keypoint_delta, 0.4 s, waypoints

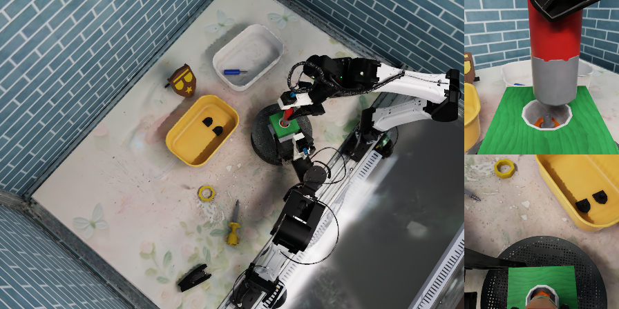R 169 1188 460, -65 72 -26, -36 1 93, 26. L 175 1280 429, -38 -1 93, 93 -1 38, 72. Camera 1417, 0 96 27, 100 0 0

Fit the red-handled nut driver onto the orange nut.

R500511499486498526505496478 L500500500462500484537499515
